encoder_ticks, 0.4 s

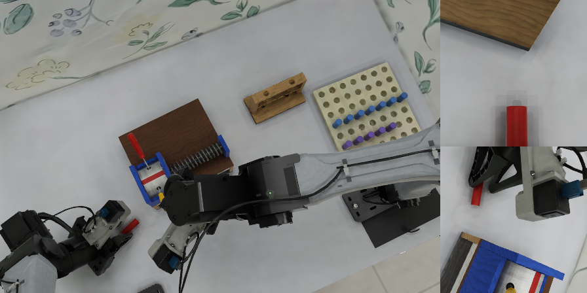R joints 74 95 78 -32 9 -56, 148 120 177, 32 58 -75, 69 40 60, 6. L joints 15 75 25 -45 41 85, 159 237 19, 9 -65 -76, -94 -31 16, 35. Camera 44 70 899, 21 -10 -97, -43 -90 0
2891,3132,2932,1688,2147,1407,6,2213,2904,2333,1532,2510,3012,35

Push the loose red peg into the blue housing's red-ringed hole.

2891,3132,2932,1688,2147,1407,0,2209,2915,2333,1534,2511,3001,34
